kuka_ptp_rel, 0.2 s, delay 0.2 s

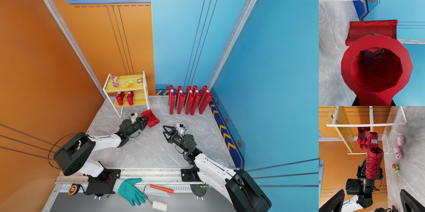R joints 32 57 8 46 -17 90, 243 -96 175, 65 75 -5, -5 -3 -100, 82. L joints -35 93 33 52 11 -90, 344 22 167, 68 -72 -13, 10 -8 99, 22. Camera -54 -62 794, 64 0 -77, 0 -100 0

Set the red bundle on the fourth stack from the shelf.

R: PTP_REL {A1 0.04, A2 -0.11, A3 0.03, A4 -0.16, A5 0.16, A6 0.06}
R: GRIP(82.4)
L: PTP_REL {A1 -0.02, A2 0.22, A3 -0.10, A4 0.59, A5 -0.05, A6 -0.02}
L: GRIP(0.0)
